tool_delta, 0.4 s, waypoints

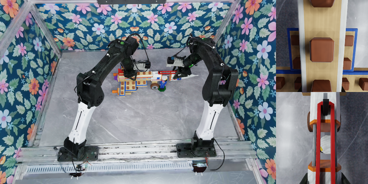R 217 715 550, -52 85 -3, -4 2 100, 41. L -17 729 543, 28 96 0, 3 -1 -100, 33. Camera 877, 1 86 51, 100 -1 0

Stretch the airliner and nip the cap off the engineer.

R497504487498498503459 L478495471504495498467
